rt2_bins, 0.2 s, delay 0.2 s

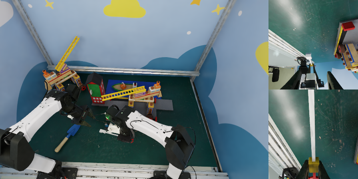R 173 -54 117, -2 -3 -100, 97 -24 -1, 15. L 236 146 165, -8 -57 -82, 97 -23 7, 46. Camera -115 -76 901, 62 -1 -78, 3 -100 3

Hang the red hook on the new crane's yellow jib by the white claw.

0 128 128 128 128 128 128 255 128 128 128 128 128 128 128
